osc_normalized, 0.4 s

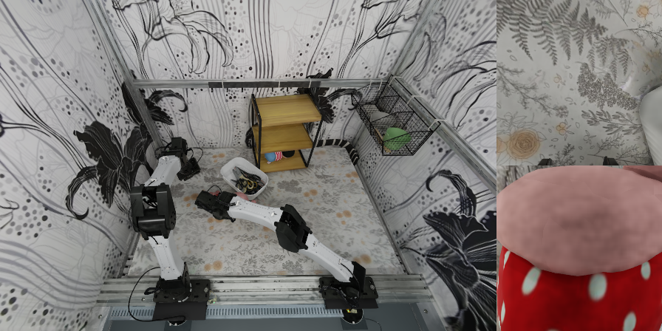R 336 157 62, 62 -5 -79, 78 -8 62, 62. L 461 314 134, 41 -11 -90, 40 -87 28, 30. Camera -128 62 893, 64 -1 -77, -1 -100 -1

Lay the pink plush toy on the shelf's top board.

[0.149, -0.212, 0.539, 0.015, -0.141, 0.095, 0.25, 0.000, 0.000, 0.000, 0.000, 0.000, 0.000, 0.35]
